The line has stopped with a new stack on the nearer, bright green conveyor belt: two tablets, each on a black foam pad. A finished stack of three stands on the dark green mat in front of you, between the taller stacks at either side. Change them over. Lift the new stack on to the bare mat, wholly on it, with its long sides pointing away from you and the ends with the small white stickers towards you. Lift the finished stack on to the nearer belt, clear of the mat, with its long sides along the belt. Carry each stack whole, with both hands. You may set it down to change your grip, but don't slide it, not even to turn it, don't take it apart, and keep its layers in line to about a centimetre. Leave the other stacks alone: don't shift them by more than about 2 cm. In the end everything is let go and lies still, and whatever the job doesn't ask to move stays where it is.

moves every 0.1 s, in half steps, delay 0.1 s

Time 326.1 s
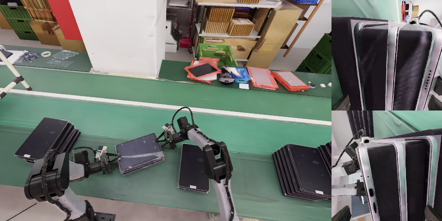C549 R498703359407532483530595512090 L443708337587520546521402503092

R504526502501502492500
R502500500504500498500
R500472498504498503500
R498446496507498509500
R495422495508496515500
R500430500509498511500
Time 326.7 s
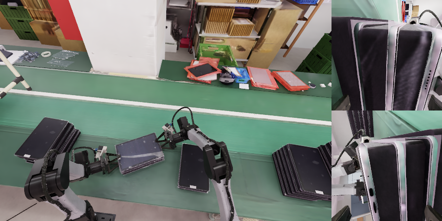C549 R498703359407532483530594512090 L443708337587520546521402503092

R507438505511498507500
R507446505513498505500
R507454507510500503500
R505472505506500503500
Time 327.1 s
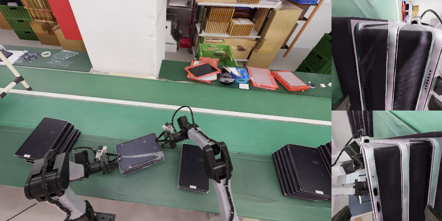C549 R498703360407534483531594515090 L443708337587520546521402503092

R502480504505500505500
R500484504503500506500
R500486502503500508500
R498488500501500508500
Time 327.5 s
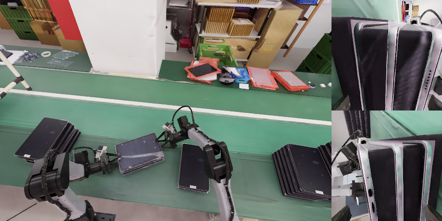C549 R499704361408536484533593516090 L443708337587520546521402503092

R498488498499498508500
R496488497497498506500
R495488495497500506500
R495480495499500508500
